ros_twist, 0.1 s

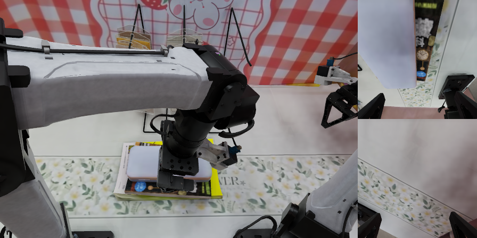R 265 -408 112, -11 21 -97, 42 -88 -24, 94. L 135 15 121, 0 29 -96, -100 2 1, 94. Camera -81 0 551, 62 -2 -78, -2 -100 1

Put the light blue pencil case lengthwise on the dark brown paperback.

finished: true
